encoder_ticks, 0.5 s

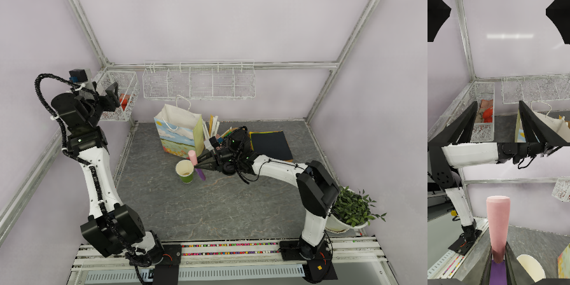R joints 42 109 74 32 -66 -2, 262 132 274, -30 95 -1, 95 30 -2, 20. L joints 29 84 92 1 32 -4, 434 430 508, 99 -7 12, -7 -100 -3, 69. Camera -119 76 875, 63 -2 -78, -3 -100 0
2526,3285,2895,2408,1302,2027,20,2375,2999,3095,2056,2412,2005,69

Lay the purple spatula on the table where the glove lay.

2526,3285,2895,2408,1302,2027,0,2389,2890,2894,2125,2567,1985,70
